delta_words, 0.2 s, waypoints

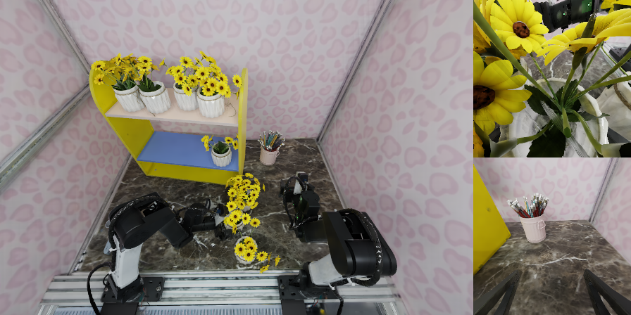R 253 687 421, 1 25 97, 100 1 -1, 94. L -7 758 276, 93 30 21, 23 -2 -97, 87. Camera 799, 0 77 64, 100 0 0

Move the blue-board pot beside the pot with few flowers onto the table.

R right 0 L right 3 near 5 tipaway 1 cw 2 tipright 2 close 36
